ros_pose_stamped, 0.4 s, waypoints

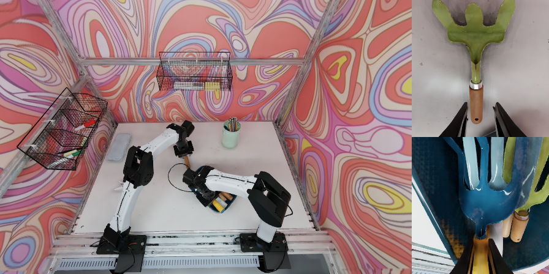R 177 -82 67, 9 -15 -99, 64 -75 17, 19. L 436 53 50, 10 -10 -99, 25 -96 12, 37. Camera -126 -54 899, 64 -1 -77, -1 -100 0
right_pose: {position: {x: 0.1773, y: -0.0816, z: 0.0671}, orientation: {x: 0.935, y: 0.343, z: 0.015, w: 0.083}}
right_gripper: {position: 0.0194}
left_pose: {position: {x: 0.4363, y: 0.0526, z: 0.0502}, orientation: {x: 0.989, y: 0.129, z: 0.045, w: 0.054}}
left_gripper: {position: 0.0368}

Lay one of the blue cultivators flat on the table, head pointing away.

right_pose: {position: {x: 0.1856, y: -0.0897, z: 0.1297}, orientation: {x: 0.936, y: 0.342, z: 0.019, w: 0.080}}
right_gripper: {position: 0.0062}
left_pose: {position: {x: 0.4166, y: 0.0454, z: 0.1066}, orientation: {x: 0.990, y: 0.129, z: 0.040, w: 0.049}}
left_gripper: {position: 0.0369}
